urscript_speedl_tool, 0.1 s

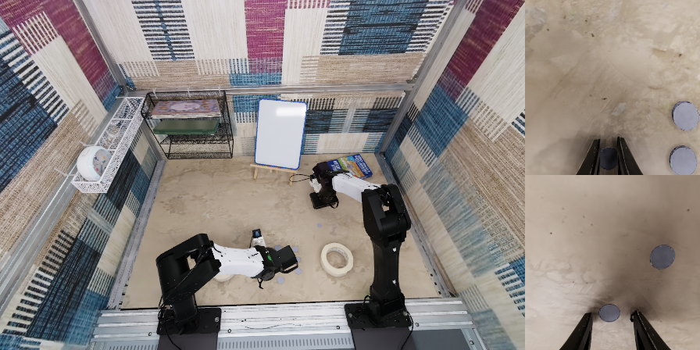R 232 894 550, -4 98 17, 96 -1 28, 35. L -22 894 318, -10 86 50, 97 -2 22, 17. Camera 908, -1 78 63, 100 2 0

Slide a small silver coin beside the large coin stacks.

speedl(in_tool([-0.003, 0.003, 0.000, 0.00, 0.00, 0.00]), a=5) # right
rq_move(162) # right
speedl(in_tool([0.003, 0.001, 0.003, 0.00, 0.00, 0.00]), a=5) # left
rq_move(207) # left
